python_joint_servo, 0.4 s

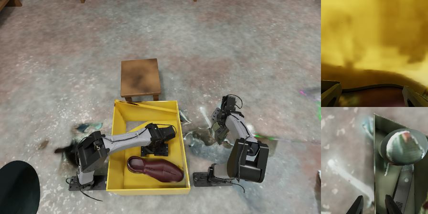R joints -12 83 50 -30 6 25, 322 -404 88, 40 -19 -90, -61 -79 -11, 32. L joints -66 115 87 -64 8 -65, 128 -22 64, -14 0 -99, -2 -100 1, 92. Camera -84 -45 945, 50 -1 -87, -3 -100 0
right.servo_j([-0.214, 1.455, 0.867, -0.521, 0.112, 0.438])
right.gripper.move(0.032)
left.servo_j([-1.156, 2.010, 1.518, -1.122, 0.144, -1.139])
left.gripper.move(0.092)

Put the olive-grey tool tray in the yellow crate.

right.servo_j([-0.214, 1.531, 0.818, -0.361, 0.107, 0.439])
right.gripper.move(0.031)
left.servo_j([-1.184, 1.976, 1.469, -1.104, 0.146, -1.166])
